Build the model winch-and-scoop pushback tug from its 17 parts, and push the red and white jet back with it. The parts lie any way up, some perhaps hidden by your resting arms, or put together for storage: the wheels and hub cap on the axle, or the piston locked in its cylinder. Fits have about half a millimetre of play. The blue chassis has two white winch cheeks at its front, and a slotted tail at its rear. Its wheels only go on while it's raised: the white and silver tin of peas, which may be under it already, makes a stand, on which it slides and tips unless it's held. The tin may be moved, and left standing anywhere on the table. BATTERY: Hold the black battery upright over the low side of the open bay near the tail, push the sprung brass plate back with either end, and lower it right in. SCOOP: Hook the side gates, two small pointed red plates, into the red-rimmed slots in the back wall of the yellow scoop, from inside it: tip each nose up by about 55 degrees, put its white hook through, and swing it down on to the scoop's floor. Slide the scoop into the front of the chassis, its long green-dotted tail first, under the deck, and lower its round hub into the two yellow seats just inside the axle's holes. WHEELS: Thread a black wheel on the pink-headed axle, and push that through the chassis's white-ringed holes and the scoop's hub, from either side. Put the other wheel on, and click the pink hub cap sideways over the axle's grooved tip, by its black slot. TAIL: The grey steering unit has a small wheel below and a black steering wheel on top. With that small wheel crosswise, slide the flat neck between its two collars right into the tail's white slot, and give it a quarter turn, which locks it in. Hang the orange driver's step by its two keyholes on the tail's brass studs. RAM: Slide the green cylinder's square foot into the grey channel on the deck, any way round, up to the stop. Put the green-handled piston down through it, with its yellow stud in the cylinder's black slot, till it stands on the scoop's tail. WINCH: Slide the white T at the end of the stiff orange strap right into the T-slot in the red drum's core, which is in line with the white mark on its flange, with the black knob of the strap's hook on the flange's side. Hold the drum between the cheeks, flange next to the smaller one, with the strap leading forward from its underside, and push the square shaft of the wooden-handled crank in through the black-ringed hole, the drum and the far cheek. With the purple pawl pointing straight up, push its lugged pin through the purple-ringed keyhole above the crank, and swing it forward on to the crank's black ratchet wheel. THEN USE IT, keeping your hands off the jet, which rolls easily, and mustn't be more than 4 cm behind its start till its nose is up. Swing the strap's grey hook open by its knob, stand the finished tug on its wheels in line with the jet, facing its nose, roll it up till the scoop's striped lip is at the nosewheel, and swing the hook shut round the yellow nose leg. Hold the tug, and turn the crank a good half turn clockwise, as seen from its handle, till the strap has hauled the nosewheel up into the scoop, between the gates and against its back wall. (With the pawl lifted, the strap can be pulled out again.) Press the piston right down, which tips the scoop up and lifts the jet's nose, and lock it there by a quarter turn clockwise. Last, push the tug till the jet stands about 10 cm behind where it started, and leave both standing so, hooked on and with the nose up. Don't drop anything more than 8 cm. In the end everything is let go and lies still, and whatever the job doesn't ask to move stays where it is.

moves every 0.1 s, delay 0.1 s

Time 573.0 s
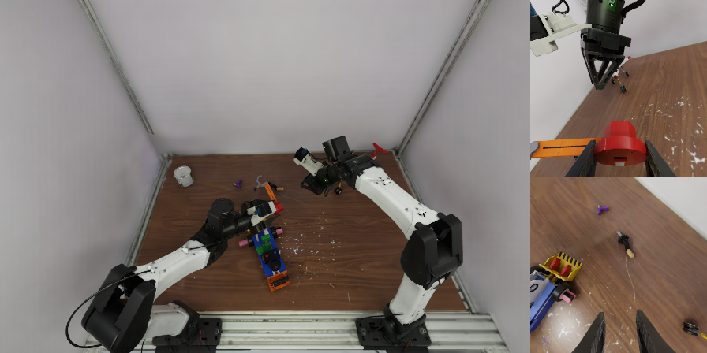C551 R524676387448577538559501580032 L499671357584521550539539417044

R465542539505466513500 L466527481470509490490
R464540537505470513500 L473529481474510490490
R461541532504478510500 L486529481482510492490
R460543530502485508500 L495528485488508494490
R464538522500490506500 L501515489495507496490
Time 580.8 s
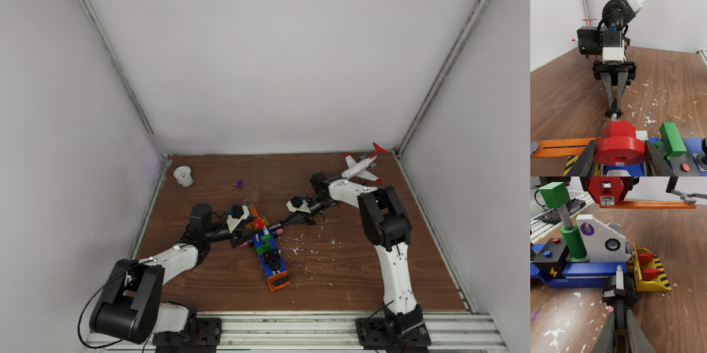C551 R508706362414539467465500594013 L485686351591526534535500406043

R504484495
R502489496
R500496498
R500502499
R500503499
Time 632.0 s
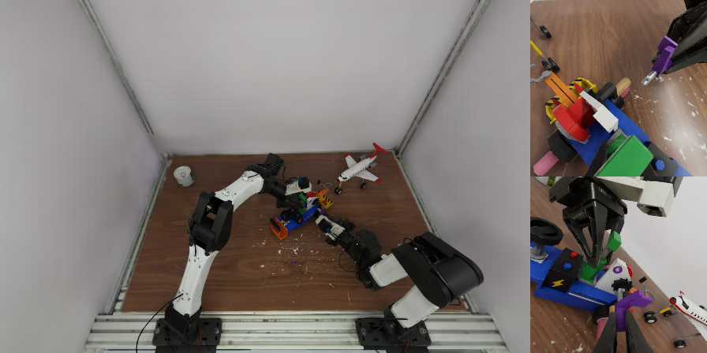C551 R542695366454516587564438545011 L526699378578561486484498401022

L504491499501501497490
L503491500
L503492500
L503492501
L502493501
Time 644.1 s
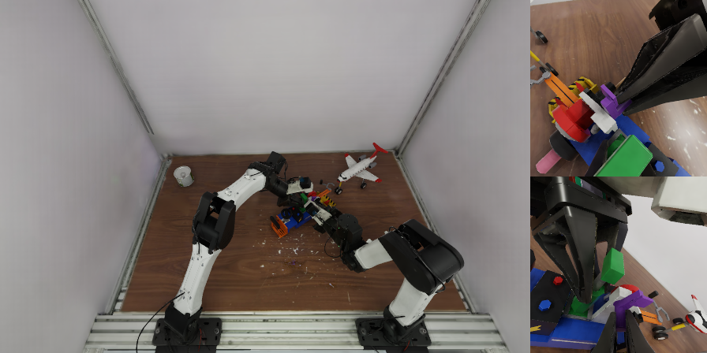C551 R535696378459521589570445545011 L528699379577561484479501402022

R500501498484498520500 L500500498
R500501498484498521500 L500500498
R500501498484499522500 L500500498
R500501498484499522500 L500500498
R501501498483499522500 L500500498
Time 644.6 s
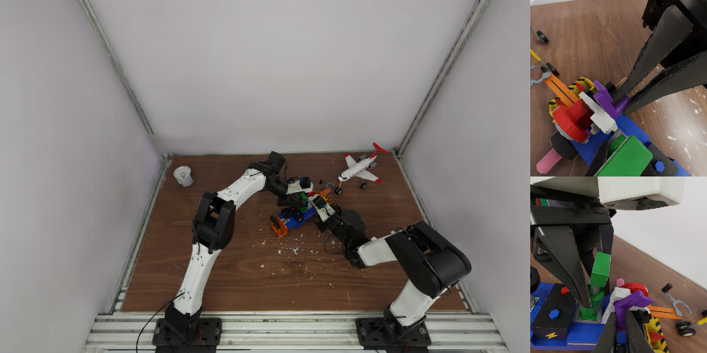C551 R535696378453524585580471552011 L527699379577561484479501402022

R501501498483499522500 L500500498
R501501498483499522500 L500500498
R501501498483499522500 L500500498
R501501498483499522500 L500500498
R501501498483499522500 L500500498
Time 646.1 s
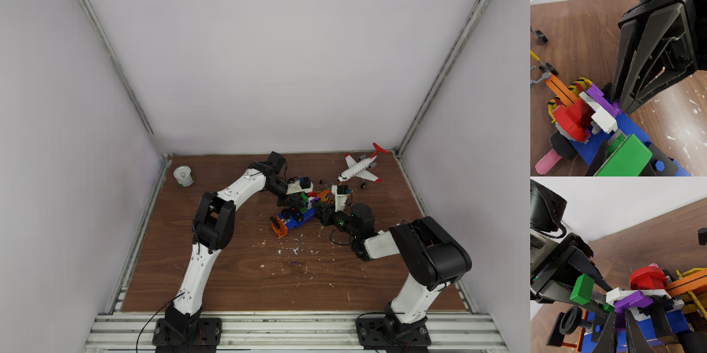C551 R534696378433521571564564542011 L527699379577562484479500402022

R501501499488499516500
R501501499492500511500
R501501499495500506500
R502501500497500503500
R503501500
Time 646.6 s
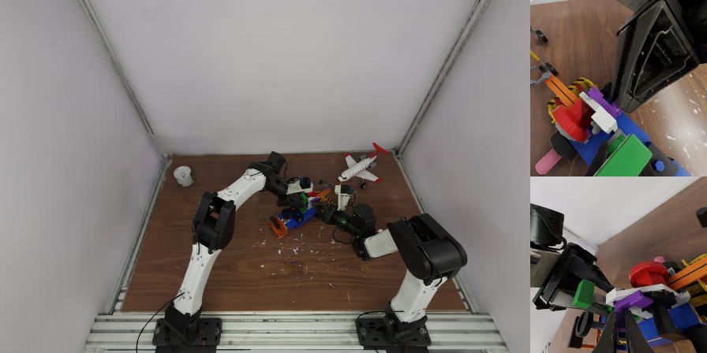C551 R534696378430519569555576535011 L527699379577562484479500402022

R503501500
R502501500
R502501500
R502501500
R502501500
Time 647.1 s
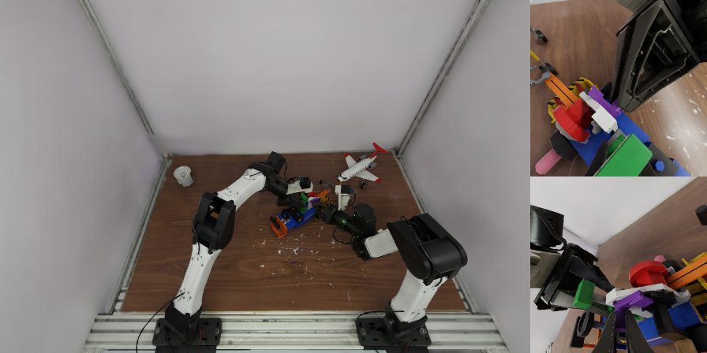C551 R534696378430519569554577534011 L527699379577562484479500402022

R502501500
hold
hold
R501501500500501499514
R501501500500501499511
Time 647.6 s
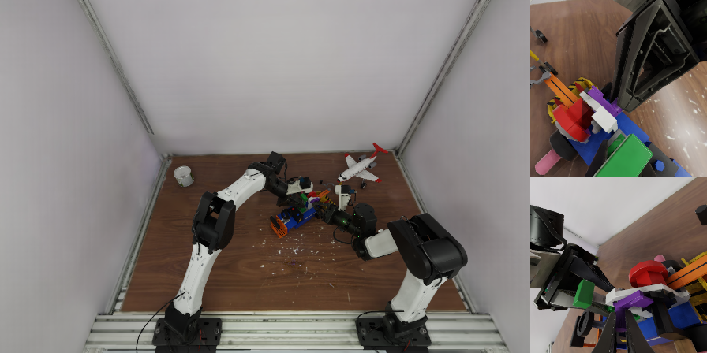C551 R535696378429519568554577534013 L527699379577562484479500402022

R501501500500500499506
hold
hold
hold
hold
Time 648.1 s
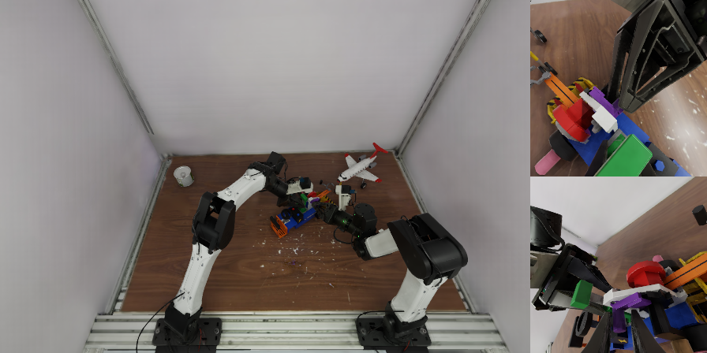C551 R535696378430520569554577534022 L527699379577562483479500402022

hold
hold
R499498500
hold
R499498500
R499498500
R499498500
R500498500
R500498500
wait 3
R506497494
R513496488
R521494485498500496500
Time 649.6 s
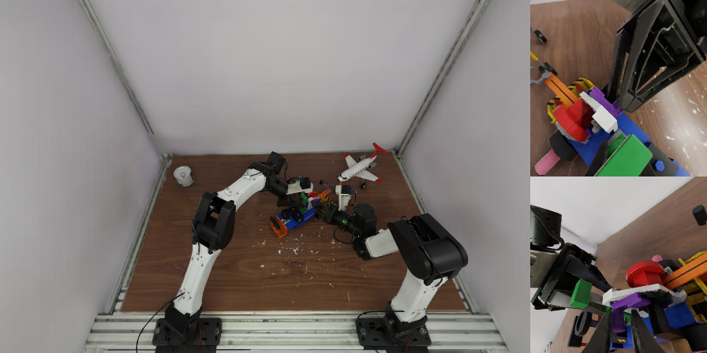C551 R536696377430520569555576534022 L527699379577562483479500402022

R527493485495500492500
R526491498490501483500
R524496507484501475500
R522501518478502469500
R526509519474504465500
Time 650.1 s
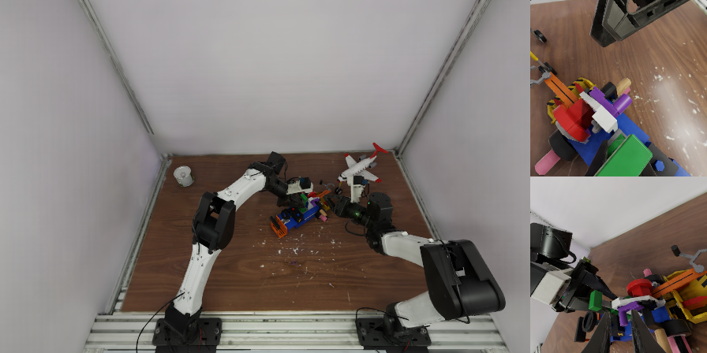C551 R545683380436528571566567533022 L527699379577562483479500402022

R528523517470506462500
R528531516468506461500
R521544521467507461500
R514550524468507462500
R507552524471506465500
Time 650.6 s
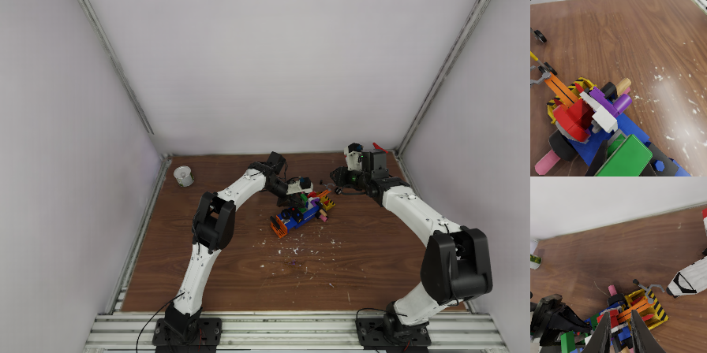C551 R552679399465568565593535513022 L527699379577562483479500402022

R506549524474506467500
R504545515479505472500
R500542507483504477500
R498538496486503483500
R497533495489503488500
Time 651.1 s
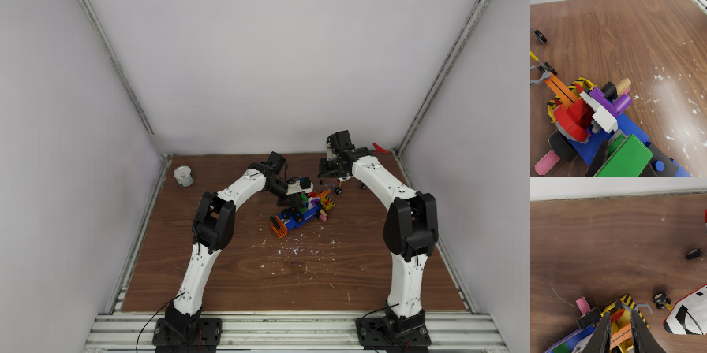C551 R549690410489585552599510506022 L527699379577562483479500402022

R500525494492503492500
R503518495494503495500
R503513496496502497500
R502512497496502498500
R502512497496502498500
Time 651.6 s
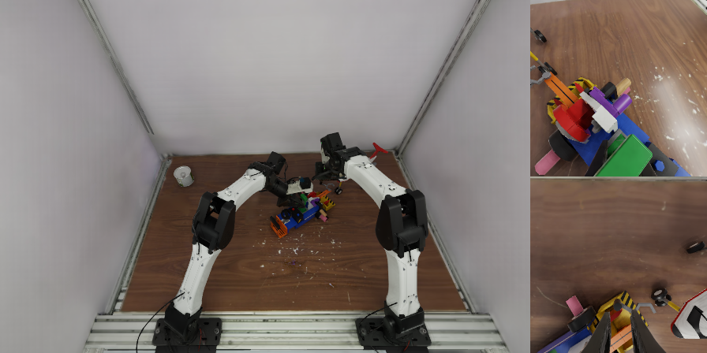C551 R548694409495588548600502505022 L527699379577562483479500402022

R501512497496502498500
R501511497497502499500
R500509498
R499505498
R499503498
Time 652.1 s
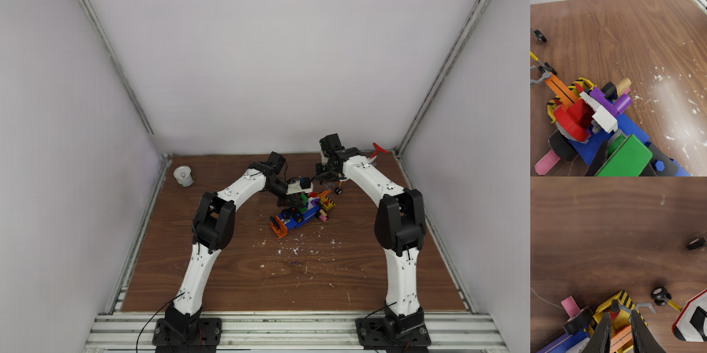C551 R549696409497589546600501503022 L527699379577562483479500402022

R499503498
R500503499
R501503499
R501503499
R501502499
R501502499
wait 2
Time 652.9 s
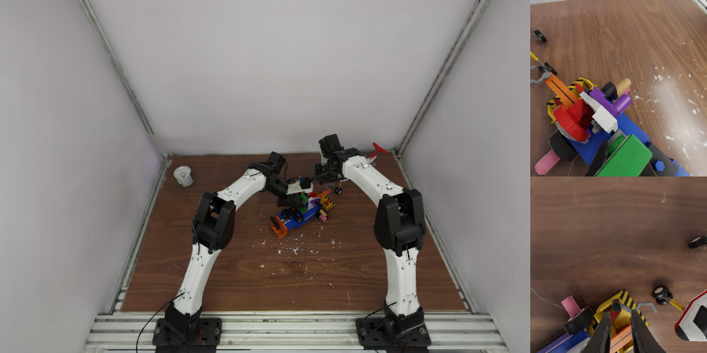C551 R548696408498589545600501503022 L527699379577562483479500402022

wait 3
R499502501
R498505500
R497509501
R495509503
R494507505
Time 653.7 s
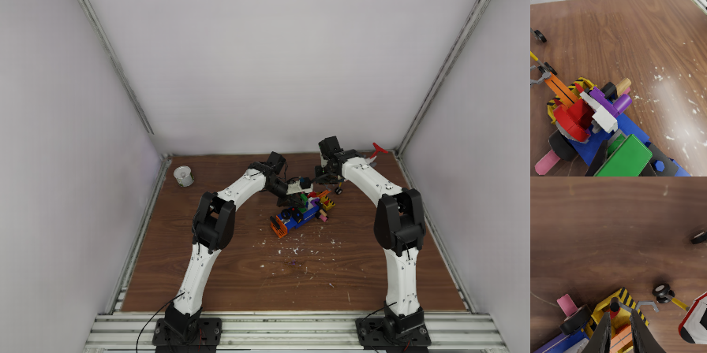C551 R549699407498590544600501503022 L527699379577562483479500402022

R495506506
R496506506
R497504506
R497504506
R497504506
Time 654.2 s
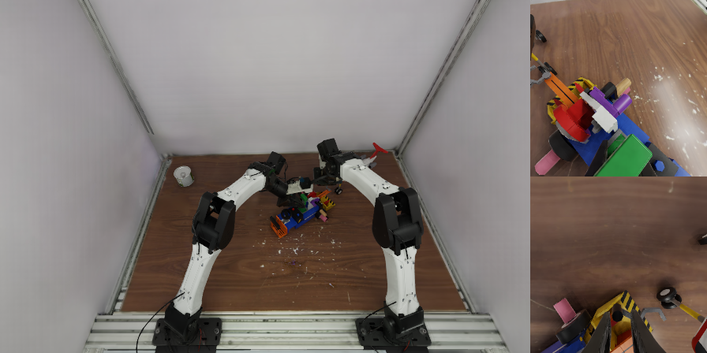C551 R548702408498590544600501503022 L527699379577562483479500402022

R497503505
R498501504
R498500504
R498499503
R498499503
R498499503
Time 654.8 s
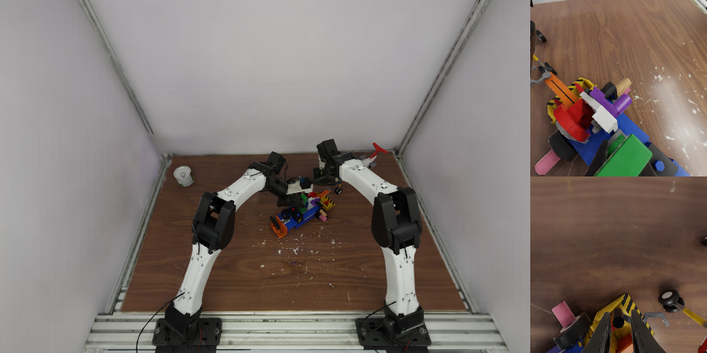C551 R548703409498590544600501503022 L527699379577562483479500402022

R498499503
R498500502
hold
hold
R500498501
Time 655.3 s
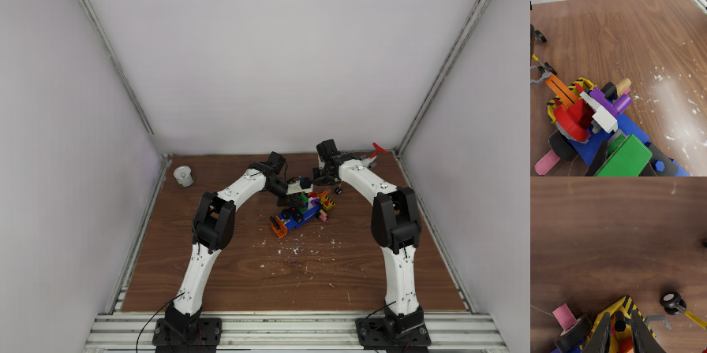C551 R547703409497589545600501503022 L527699379577562483479500402022

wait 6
R500498500500500500495
R500498500500500500495
R500498500500500500495
R500498500500500500495
R500499500500500500495
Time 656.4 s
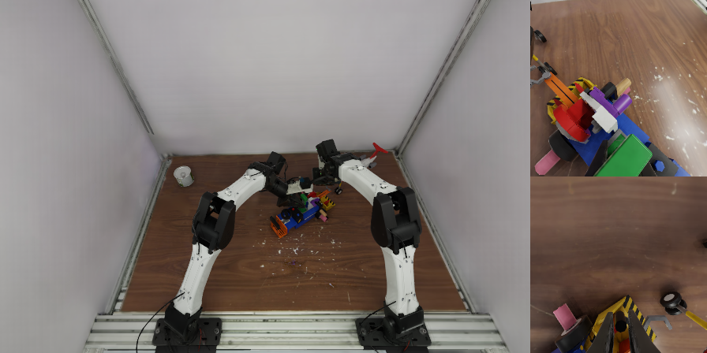C551 R547703410498589545600501503015 L527699379577562483479500402022

R500498500500500500495
R500499500500500500495
R500499500500500500495
R500499500500500500495
R500499500500500500495
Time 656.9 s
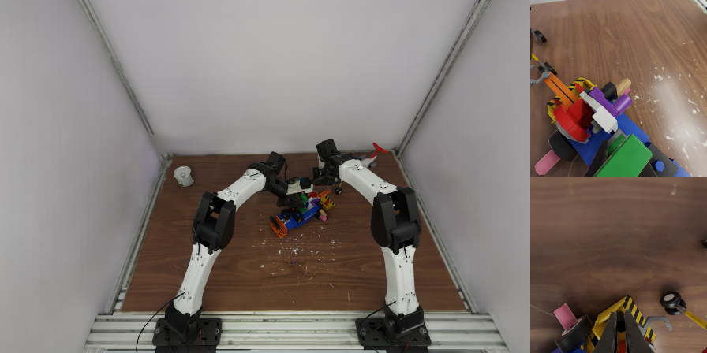C551 R547703410497589545600501503010 L527699379577562483479500402022

R500500500500500500495
R500500500500500500508
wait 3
R499500499500496500500
R498501498500492500500
R496501496500486500500
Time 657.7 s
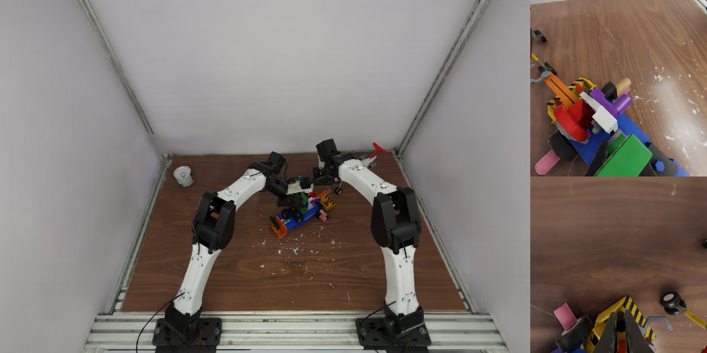C551 R547703410497589545600501504010 L527699379577562483479500402022

R494502494500480500500
R492501492500476500500
R493499490500474501500
R495499490500476501500
R496499490500479501500
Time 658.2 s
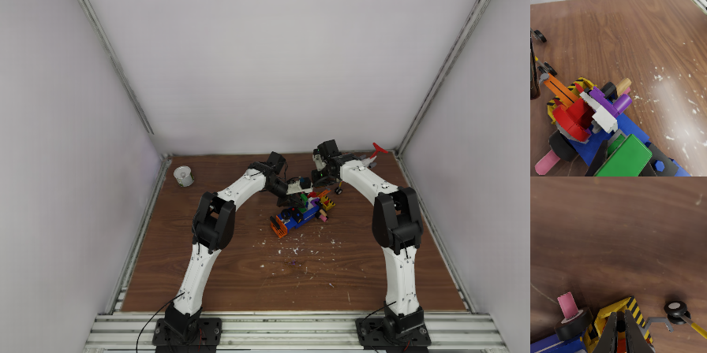C551 R545704408489590543597500525010 L527699379577562483479500402022

R497499492500485501500
R499499494501490500500
R500499494501493500500
R501499495500495501500
R501499495500496501500
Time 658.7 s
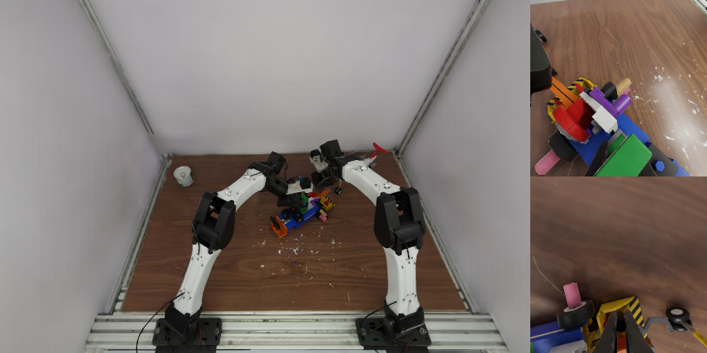C551 R544704407483590541593500537010 L527699379577562483479500402022

R501499495500497501500
R501499496
R501499497
R501499497
R501499497
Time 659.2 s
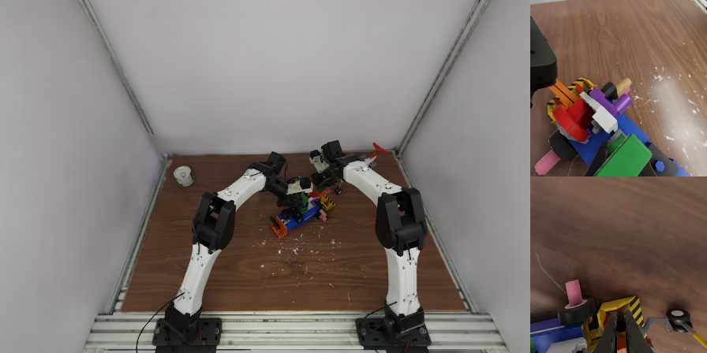C551 R544703407481589541592501540010 L527699379577562483479500402022

R501499498
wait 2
R502499500 L502500501
R504499501 L503500502
R507499503 L506500504
R509499505 L509500506
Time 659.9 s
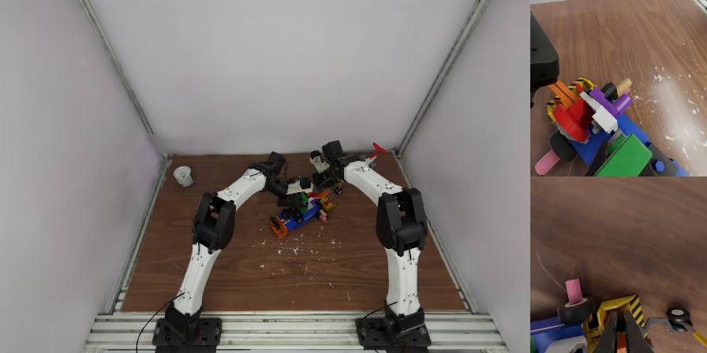C551 R544704406480589541591502540010 L527699379577562483479500402022

R512499508 L512500509
R512498511 L513501512
R512498513 L513501513
R510499513 L511501514
R506501512 L508501512
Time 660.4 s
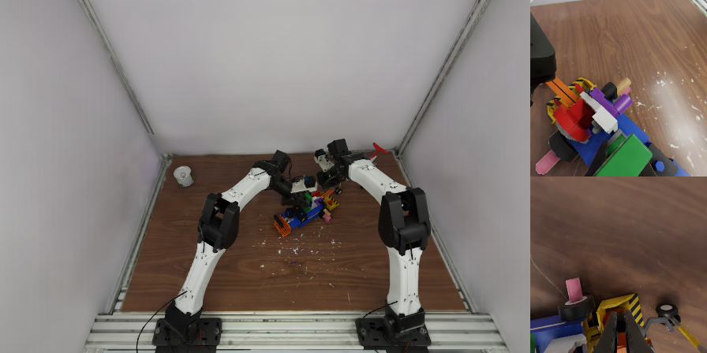C551 R549703407481590540592502539010 L532699380577562482477499403022

R504502512 L507501511
R503503513 L507502512
R502504514 L507502512
R503504514 L506503512
R502504512 L506502511
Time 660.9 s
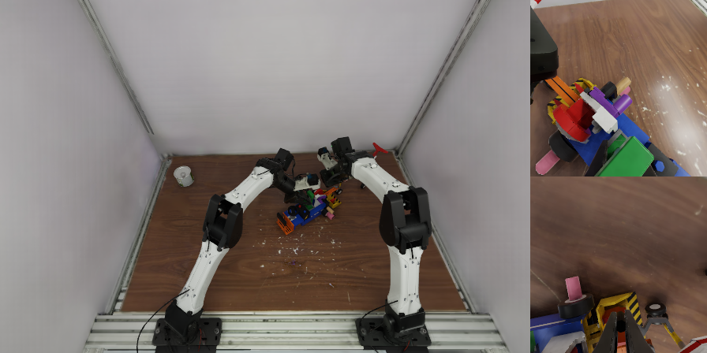C551 R552702409482590540592501539010 L534698382577562482477499403022

R500504511 L504502510
R499503511 L503502509
R497504510 L502502508
R497504510 L501502508
R497504511 L501502508
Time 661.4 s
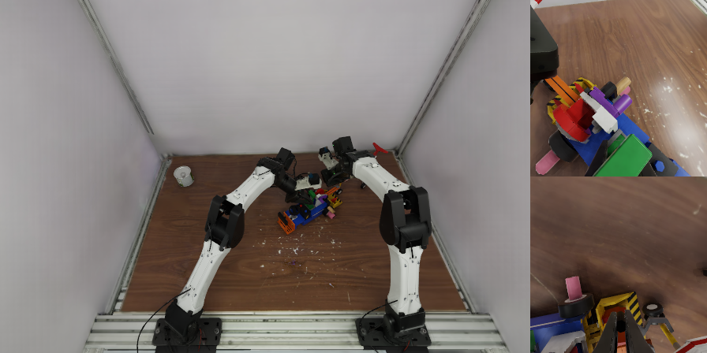C551 R552702409482590540592501540010 L535698382577562481477499403022

R498503509 L501502508
R500502507 L502502508
R501501505 L501501507
R501501503 L501501506
R500501502 L500500504
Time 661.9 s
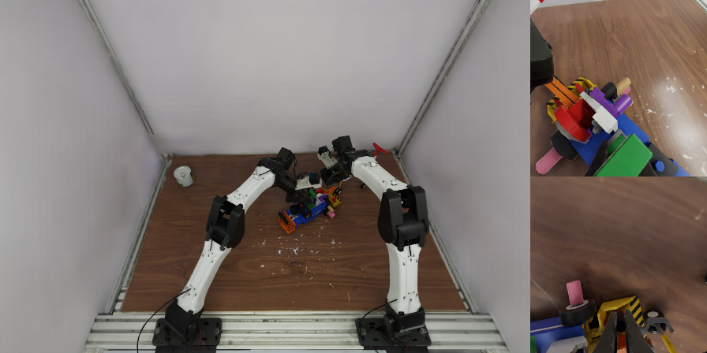C551 R552703411480589540592502540010 L536699383577562482478499402022

L500500503
L499500503
L500500502
L500500502
hold
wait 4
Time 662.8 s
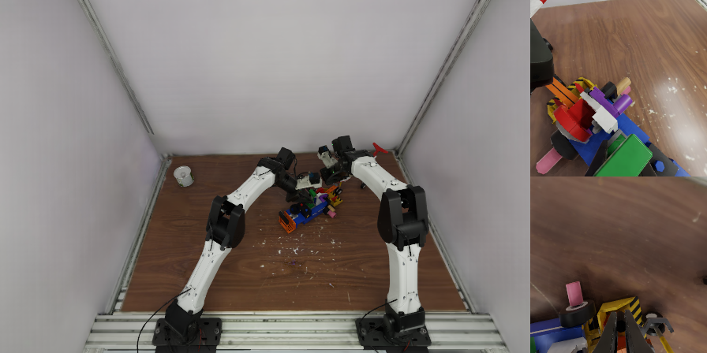C551 R552703412481589541592501540010 L536699384577562483478499402022

R501501501500505500500
R503501502499509500500
R506501504499517501500
R509501506499522501500
R510501506500526500500
R511501506500529500500
R512501505500530500500
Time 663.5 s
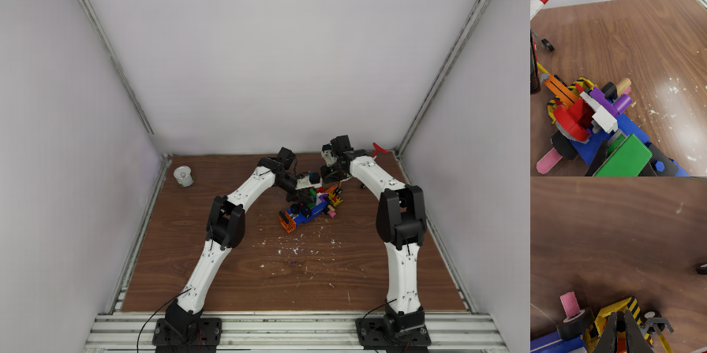C551 R554703414488589544598502521010 L536699384577561483478500402022

R512501504500531500500
R514501503499531500500
R514501501499531500500
R512501499499523500500
R512501498499523499500
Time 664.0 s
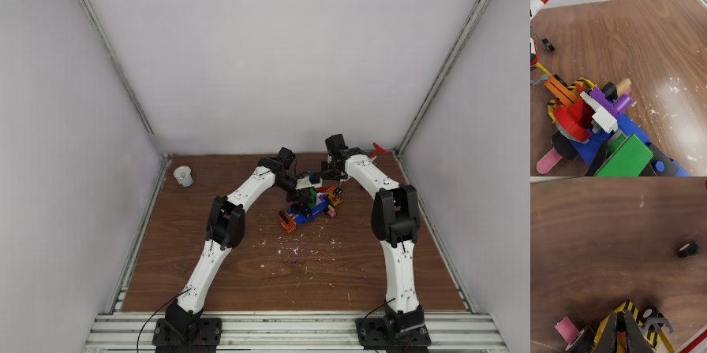C551 R557704417503589545599503488010 L536699384577562483479500402022

R513501498499525499500
R512500498499525499500
R512501497499523499500
R510500495499516499500
R507500496499511499500
